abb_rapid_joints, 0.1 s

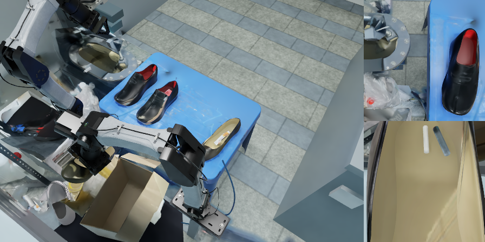R joints 104 99 87 -60 -10 107, -121 60 165, -24 25 -94, -6 -97 -25, 71. L joints 13 76 99 -84 7 10, 275 353 318, 49 -1 -87, 1 -100 2, 92. Camera -226 -368 943, 45 29 -84, 57 -82 2
T_ROB_R: MoveAbsJ [103.8,99.1,86.9,-59.9,-10.2,106.8], vmax, fine, tool0;
T_ROB_R: g_MoveTo 70.8;
T_ROB_L: MoveAbsJ [12.6,76.4,98.8,-83.7,6.9,10.5], vmax, fine, tool0;
T_ROB_L: g_MoveTo 92.2;

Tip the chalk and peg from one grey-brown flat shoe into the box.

T_ROB_R: MoveAbsJ [106.0,96.3,85.4,-56.0,-13.7,112.3], vmax, fine, tool0;
T_ROB_R: g_MoveTo 30.7;
